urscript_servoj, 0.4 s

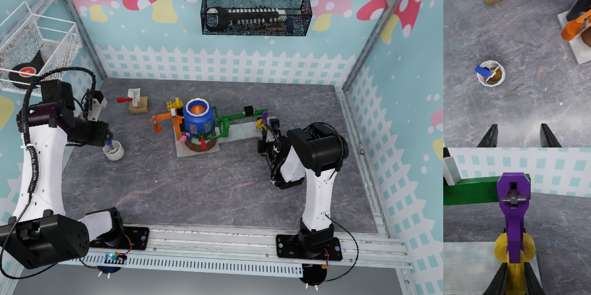R joints 19 118 27 81 6 0, 420 -180 59, 96 22 -17, 23 -97 1, 16. L joints 16 61 70 -71 12 21, 237 337 229, 48 -7 -87, -13 -99 0, 38. Camera -198 -32 845, 56 2 -83, 5 -100 1
servoj([0.3277, 2.0598, 0.4723, 1.4191, 0.0995, 0.0072]) # right
rq_move(211) # right
servoj([0.2830, 1.0663, 1.2226, -1.2447, 0.2039, 0.3624]) # left
rq_move(149) # left

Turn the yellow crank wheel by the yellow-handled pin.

servoj([0.3275, 2.0502, 0.4688, 1.4430, 0.0812, 0.0131]) # right
rq_move(215) # right
rq_move(146) # left
